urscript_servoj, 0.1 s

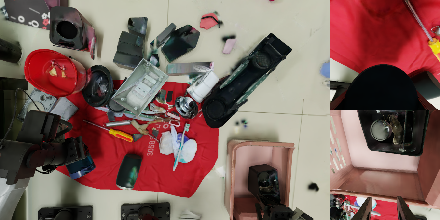R joints -77 118 116 -86 -11 15, 121 -535 159, 20 1 -98, -98 4 -20, 37. L joints -10 108 88 -85 11 -29, 280 74 104, -29 -14 -95, 35 -93 3, 74. Camera 464 -167 693, -7 -9 -99, 1 -100 9
servoj([-1.3509, 2.0562, 2.0209, -1.5035, -0.1999, 0.2639]) # right
rq_move(153) # right
servoj([-0.1741, 1.8853, 1.5353, -1.4882, 0.1847, -0.5058]) # left
rq_move(49) # left

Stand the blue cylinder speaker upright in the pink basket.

servoj([-1.2366, 1.9062, 1.8193, -1.5781, -0.2914, 0.4351]) # right
rq_move(70) # right
servoj([-0.2661, 1.8542, 1.5979, -1.4045, 0.3756, -1.0358]) # left
rq_move(102) # left
